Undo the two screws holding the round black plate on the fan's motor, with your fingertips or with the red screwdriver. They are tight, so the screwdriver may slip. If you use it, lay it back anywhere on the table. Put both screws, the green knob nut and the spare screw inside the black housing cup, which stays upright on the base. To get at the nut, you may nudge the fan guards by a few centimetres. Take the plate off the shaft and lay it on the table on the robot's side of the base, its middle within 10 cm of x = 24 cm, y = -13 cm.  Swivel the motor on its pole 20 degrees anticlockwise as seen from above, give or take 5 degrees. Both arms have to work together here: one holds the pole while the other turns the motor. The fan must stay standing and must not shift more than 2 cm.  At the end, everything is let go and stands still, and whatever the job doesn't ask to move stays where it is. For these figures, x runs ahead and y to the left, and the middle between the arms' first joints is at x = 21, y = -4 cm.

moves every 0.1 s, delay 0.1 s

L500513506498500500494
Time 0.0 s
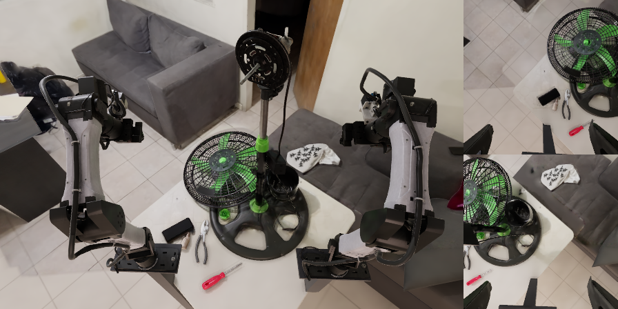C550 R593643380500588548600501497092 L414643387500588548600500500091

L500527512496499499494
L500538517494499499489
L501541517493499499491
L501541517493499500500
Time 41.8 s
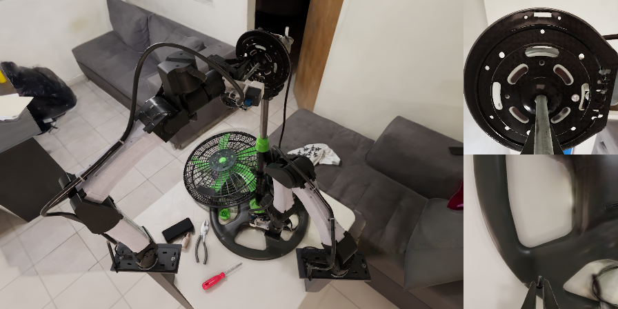C550 R540775360482598500534506594005 L509581392572491569510599503007

R521467524509489505500 L501501500490503485494
R524468523509488505500 L501501500490503485494
R523469522509489504500 L501501499490503486494
R524470525510488505500 L500500499490503485494
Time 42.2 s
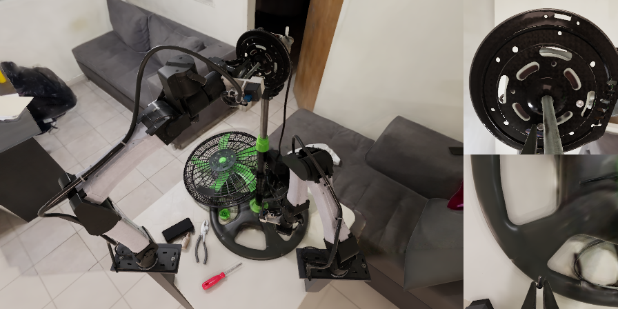C550 R550769364480598501529505596005 L509581392572487569524597494007

R526470527510488505500 L500500499490503485494
R525471526510488504500 L500501499490503486494
R525471529511487504500 L500501499491503486494
R527472531511487504500 L499501499491504486494
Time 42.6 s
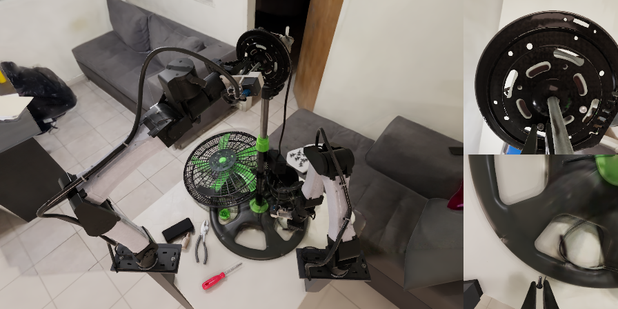C550 R560765367477597500524505597005 L509581393571483568535593487007

R524473533511487504500 L499501499492504486494
R524472544514488504500 L499501498492505486494
R525470549515488503500 L499500498492505486494
R524470548515488503500 L499500498492505487494
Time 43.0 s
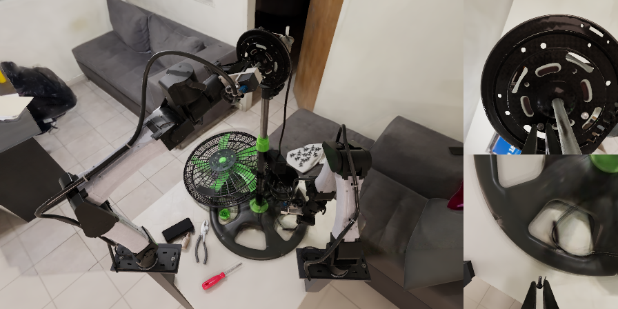C550 R570760372473596499516505599005 L509581393570477567548585478007

R524470551515488502500 L499500498492505486494
R522470554514488501500 L499500498492506485494
R520471553514489500500 L499500498493506486494
R516472556514490499500 L499500498493506485494
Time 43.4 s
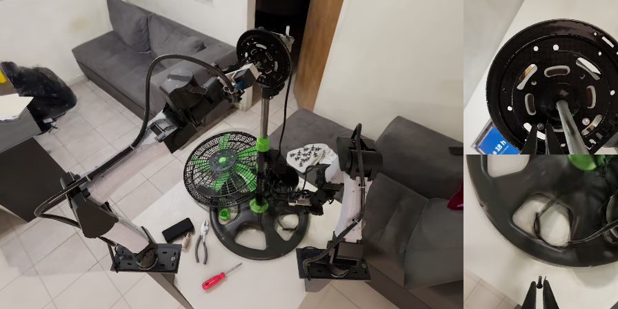C550 R576756382471596502508501600005 L509581393569472567558577472007

R512473555512490498500 L499500497493507485494
R509476552510491497500 L498500497494506487494
R501482550508491496500 L498500497494506486494
R495487547506492495500 L498500497494506486494
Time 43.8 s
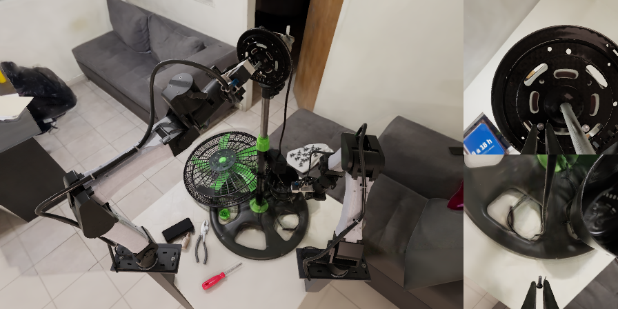C550 R579751396471596505501495600005 L509581393567465565567565465007

R493488544506493494500 L498500497495506487494
R486488543506493493500 L498500497495505486494
R482489543506493492500 L499500497495505485494
R481490540505494492500 L499499498495505486494
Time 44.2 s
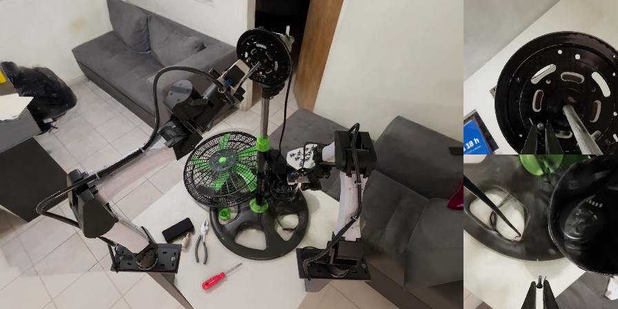C550 R574751408474596504492493599005 L509581393565458563574553460007

R478491539505495492500 L497499496495503491494
R477491537506496491500 L495499493497502495494
R477492535506497492500 L494499491498501497494
R484490526505499493500 L494499492
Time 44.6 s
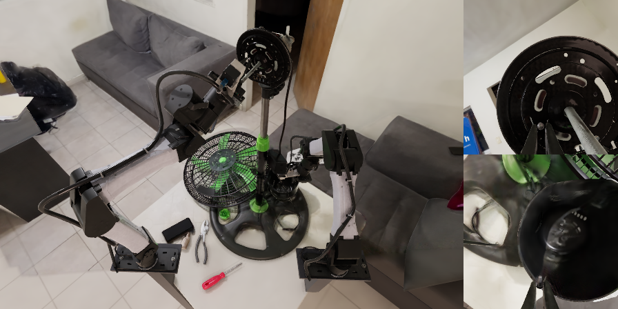C550 R564753417480598504483492598005 L509582392564455563577547456007

R488490524505499494500 L494498492
R490489523506499494500 L495498492
R488489523506499494500 L495498491
R488488521506499495500 L495498492
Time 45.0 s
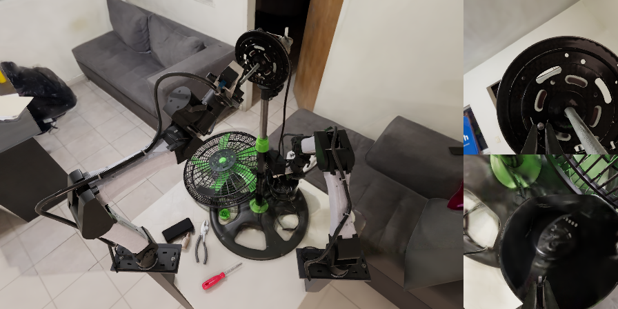C550 R561753420483598505481492598005 L508582392563455563577546456007

R490488519505499495500 L494498491
R493488518505500496500 L494498490
R493488518505500496500 L494498490
R492488517506500496500 L493498490
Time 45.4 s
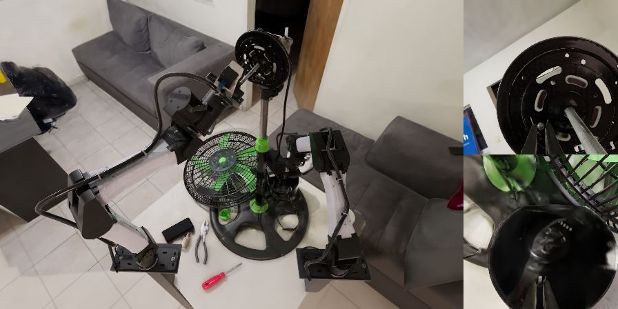C550 R558754423485599505478492597005 L508582392563455563577546456007

R492488518506500496500 L493498489
R493487516505500496500 L493498489
R496487516505500497500 L493498490
R498486513505501498500 L495497491
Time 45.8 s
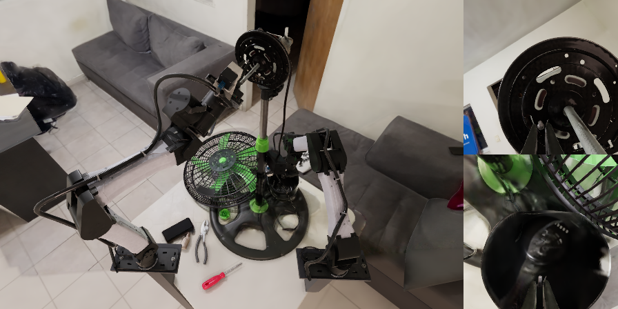C550 R557754424487599506477491597005 L508582391563455563577546456007

R498487513505501498500 L495497491
R498487512505501498500 L494496493
R498487512505501498500 L494495496
R498487511504500498500 L496497498
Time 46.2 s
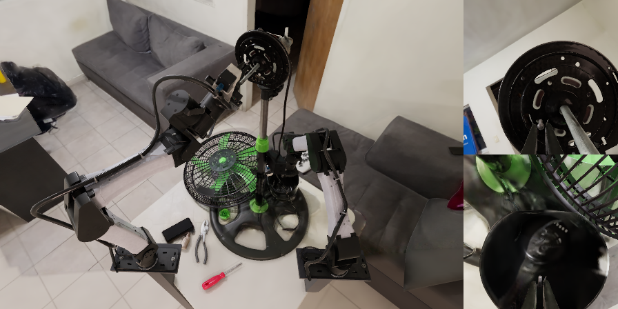C550 R557754425488599506477491597005 L507581389563454562577545455007

R499488509504500499500
R499490508503500500500
R500492504
R500492504
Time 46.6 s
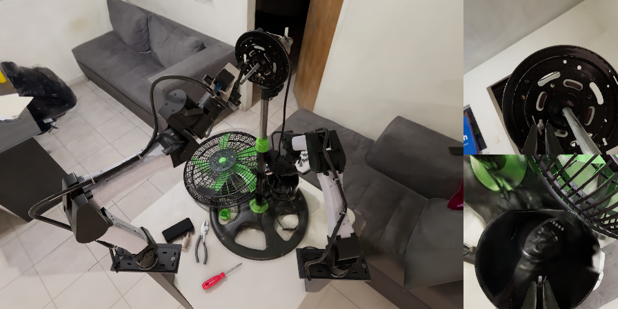C550 R556753426489599508477490597005 L507581389563454563577545455007

R499492505
R499492504
R499492504
R500493503
R500496502
hold
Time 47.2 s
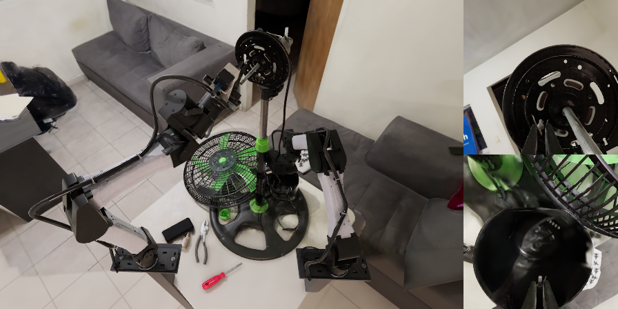C550 R556751427489599510477488597005 L507581389563454563577545455007

hold
hold
R500503499 L493504492500500500508
R500506499 L486507483
R500508498 L480512474499500500500
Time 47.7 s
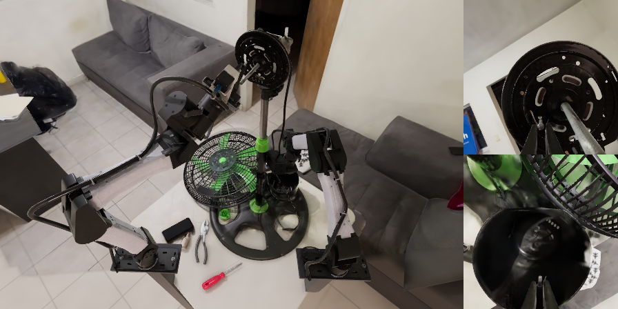C550 R556751427489599510477488597005 L505584387564456563577546455007

R500510497 L478514470499500500500
R500511497 L481515475498499501500
R500513496498500500500 L493525489494499503500
R500514495 L504535500490498505500
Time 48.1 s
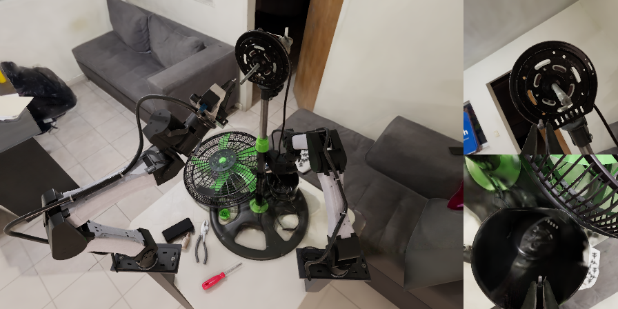C550 R556751428489599510477487597005 L499591378565460565576546453007

R500516495497500501500 L510544506487498507500
R500516495497500501500 L508533505490499504500
R500518494497500501500 L506529504490499502500
R500520493496500501500 L506532503488499503500
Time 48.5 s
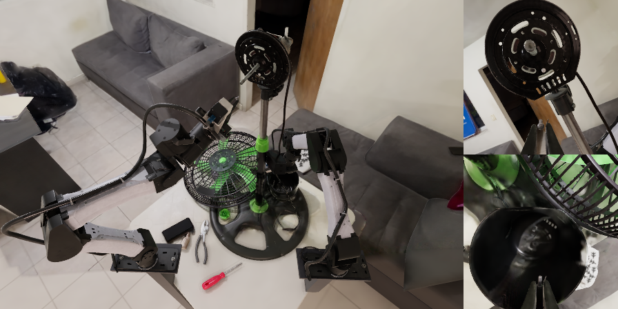C550 R556750428488599511477487597005 L502604379566474570572547449007

R500522492496500501500 L509540503486499505500
R500522492496500501500 L506528503489499502500
R500525490495500501500 L505527502490498501500
R500526489495500501500 L507533503488498503500
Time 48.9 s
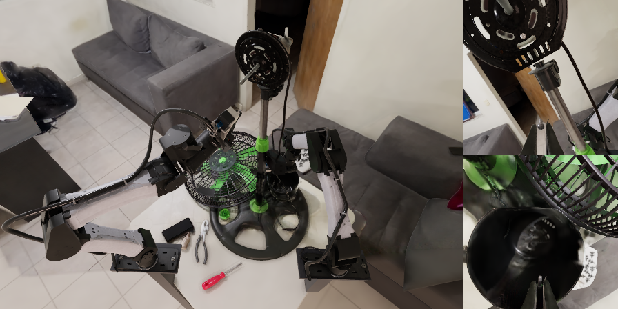C550 R556750429488599512477486596005 L503615380566486573570545445007

R500528489495500501500 L509543503486498505500
R500528489494500501500 L508532503489498503500
R500529488494500501500 L509534503488498503500
R500529488494500501500 L510540504487498505500
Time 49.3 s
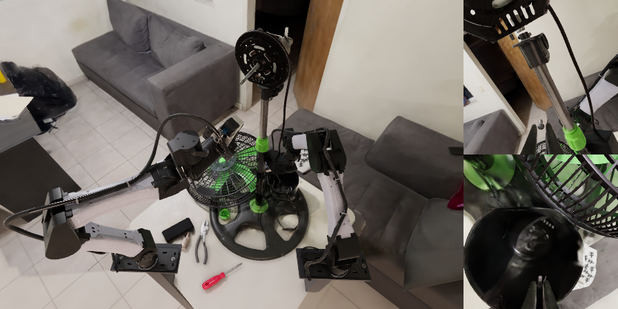C550 R556751429488599512478486596005 L505626380565499576569542441007

R500529488494500501500 L512548504485497506500
R500528488494500501500 L510538503488498504500
R501529489495500501500 L509537502489498504500
R501529489495500501500 L509539502488497504500
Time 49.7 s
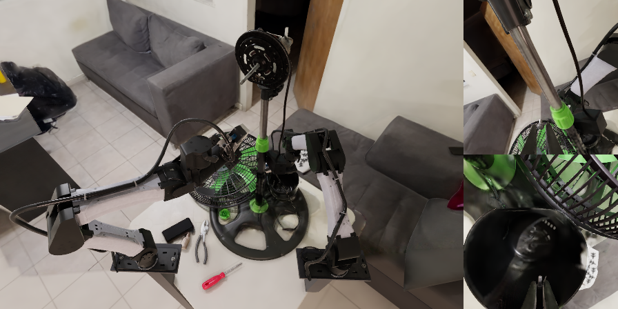C550 R556753429488599511478486596005 L506636380563511576567540438007

R501529489495500501500 L511547502486497506500
R501529488494500501500 L509539502489497504500
R501529488495500501500 L508538501489497503500
R501529489495500501500 L508540501488497504500
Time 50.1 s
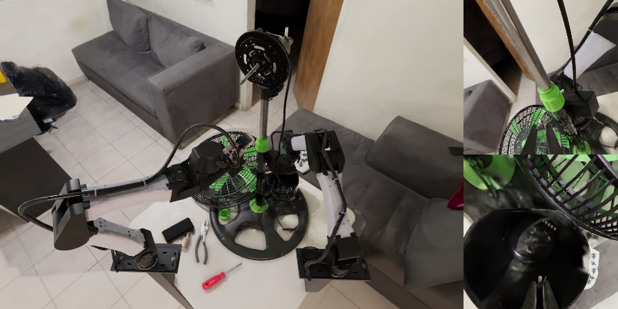C550 R556754430488599512478486596005 L508648380560524576566538435007

R501529488494500501500 L510548500486497506500
R502529487494500501500 L508539500489497504500
R502529487494500501500 L508538500489497503500
R502529487494500501500 L508540500489497504500
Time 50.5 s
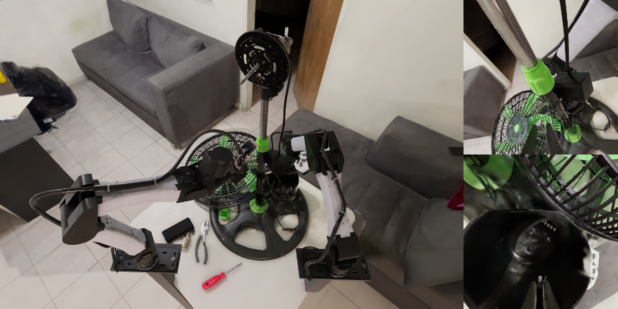C550 R556756430488599511478486596005 L510662380556538574566534432007

R502530488495500501500 L509548499487496506500
R502529488495500501500 L507539499489497504500
R502529487494500501500 L507537499490497503500
R502530486494500501500 L507539499489496503500
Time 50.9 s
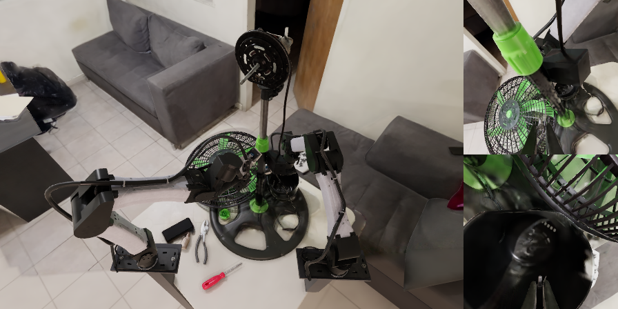C550 R556757430488599512478486596005 L511672379552548571565531431007

R502531487494500501500 L508549498487496505500
R502529487494500501500 L507540497489497504500
R502528488495500501500 L508536497489497503500
R502528488495500501500 L509538496488497503500
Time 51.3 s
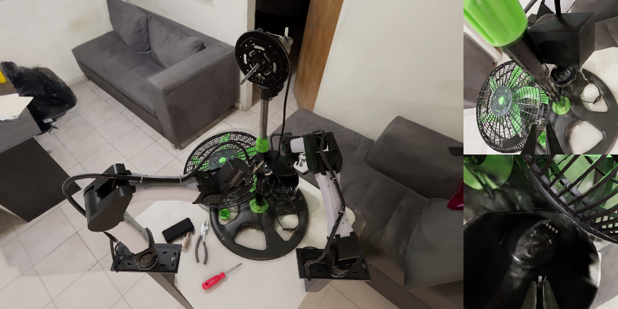C550 R556759430488599511478486596005 L511687379544560566566528430007

R502529488495500501500 L511545496487497504500
R502529487495500501500 L513532496490498501500
R503529487495500501500 L515528496490498500500
R503529487495500501500 L516530496489498500500
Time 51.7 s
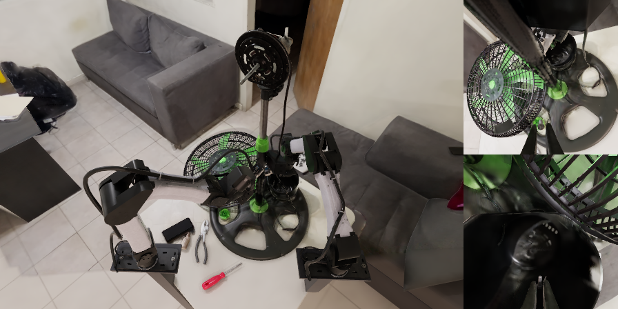C550 R556760430488599512478486596005 L511699377538569562566526430007

R503530486494500501500 L516538496487497501500
R502530485494500501500 L514531496489498501500
R502529486494500501500 L515530496489497500500
R502529487495500501500 L517531497489497500500
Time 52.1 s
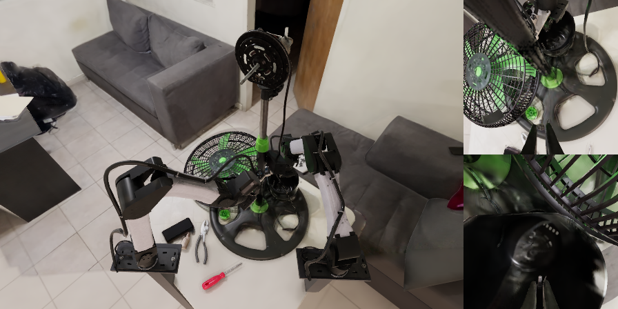C550 R556761430488599511478486596005 L512712376531578554567522429007

R502529488495500501500 L516539496488496502500
R503529487495500501500 L513533495490497501500
R503529487494500501500 L513533495489497501500
R502529487494500501500 L515534495489497501500
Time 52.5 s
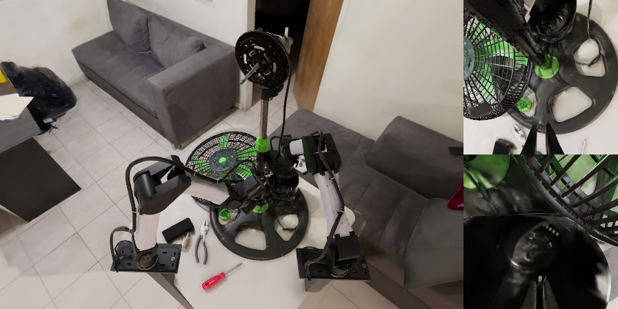C550 R556763430488599512478486596005 L512722375526584548568519429007

R502529486494500501500 L515541494487496503500
R502529484494500501500 L512534495490496502500
R503529485494500501500 L512535495490496501500
R503529485495500501500 L514536495489496501500
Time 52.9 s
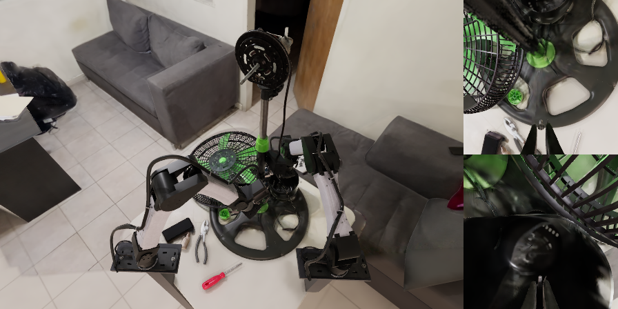C550 R556764431488599511478486596005 L514733373519590540570516430007

R503530486495500501500 L513544493488496503500
R503529485494499501500 L510536494490496502500
R503531483494499501500 L509537494490496502500
R503530484494500501500 L511538494489495502500
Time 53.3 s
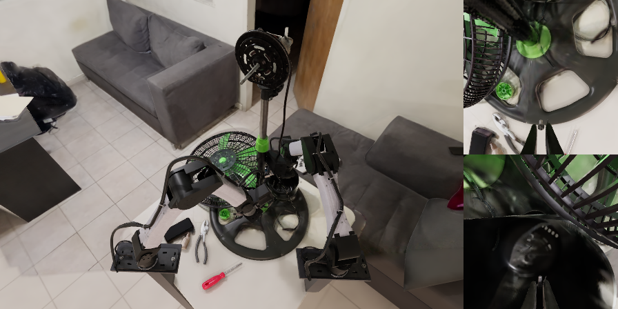C550 R556765431488599512478486596005 L515746371512595530571513431007

R503530485494500501500 L511546494487495503500
R503529485494500501500 L507538494489496503500
R503529485494499501500 L506538494490495502500
R503529485495499501500 L508540496489495502500
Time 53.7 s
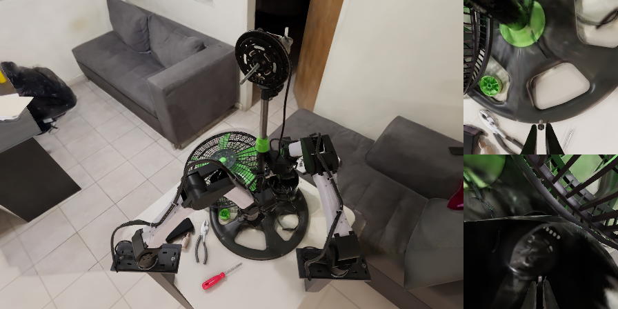C550 R556767431488599511478486596005 L516756369506597522572511432007

R504530486495500501500 L507547495488494503500
R504529485494500501500 L503540495490495502500
R504530484494500501500 L501540497489493501500
R504529485494499501500 L502541499489492501500
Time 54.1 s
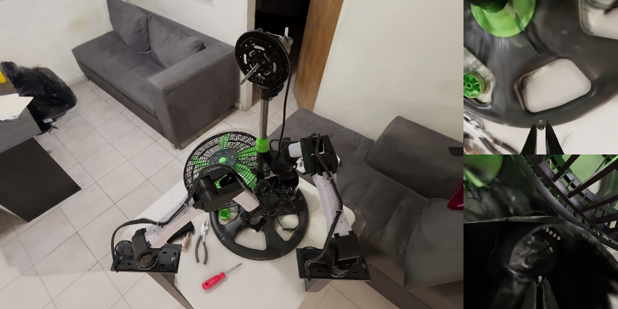C550 R556768431488599511478486597005 L517769367501599512574507433007

R504530485494499501500 L502548500488492501500
R504529485495500501500 L498539498490493501500
R503530484494499501500 L498537497491494500500
R503530484494499501500 L501534499493495499500
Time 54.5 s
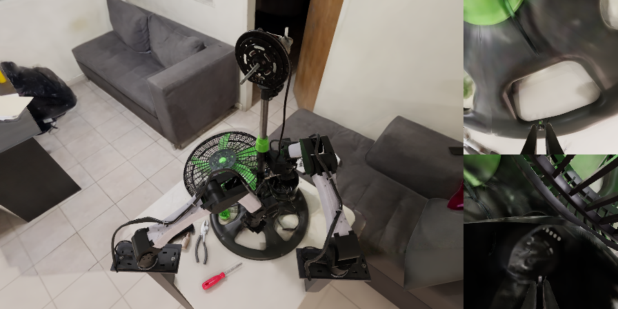C550 R556769432488599512478486596005 L516779367498600505577505436007

R503531483494499501500 L502535500494495499500
R504530482494499501500 L498531499495496500500
R504528483494499501500 L497527499496496500500
R503528484495499501500 L499523500497497499500
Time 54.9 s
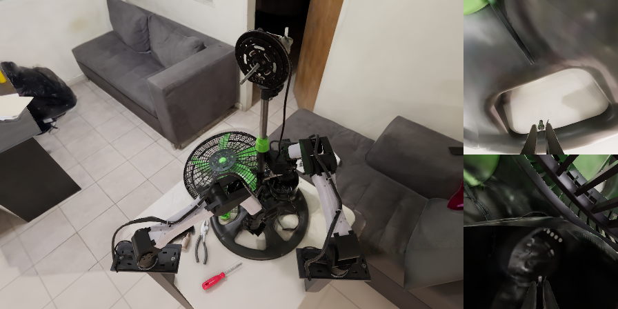C550 R556771431488599511478486597005 L517788367498600502578503437007

R503528485495499501500 L500521501497497499500
R503528484495499501500 L498520500497497499500
R504528483494499501500 L498520501497497499500
R503528484494499501500 L498520501498497499500
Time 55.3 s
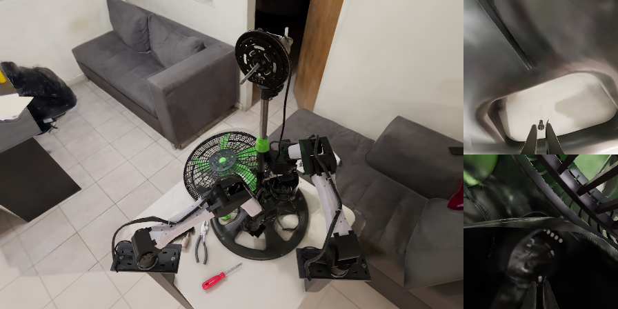C550 R556771432488599512478486597005 L516791367497600501578503437007

R503528484495499501500 L500519501498497499500
R504527483494499501500 L500518501498497499500
R504526483494499501500 L501515502498497498500
R504527482494499501500 L500512501498497499500
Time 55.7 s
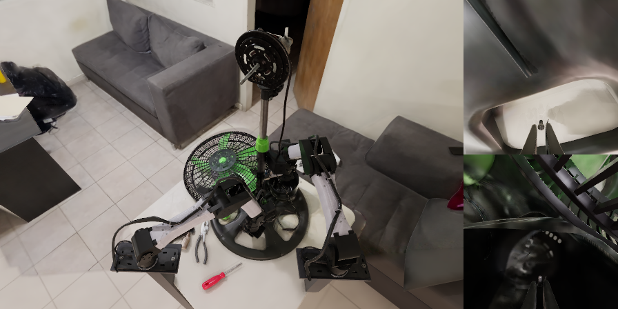C550 R556772432488599512478486597005 L516793367497600501578503437007

R504526482494499501500 L500511501498497499500
R503522484495499501500 L500511501498497499500
R501513490497499501500 L498511500498497499500
R500505495 L497511500498497499500
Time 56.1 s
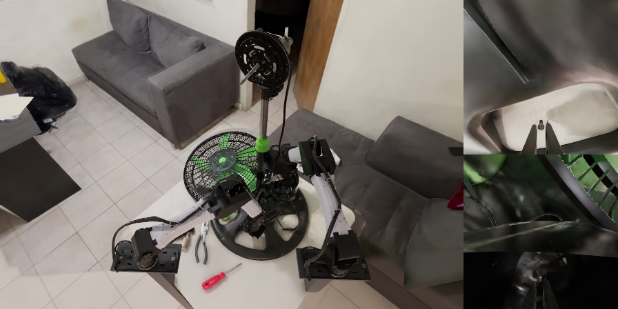C550 R557778428487599507477490597005 L516794367497600501578503438007

R500502497 L497509499498498499500
R500502497 L500506500
R501502496 L503501501
R501502496 L504499501
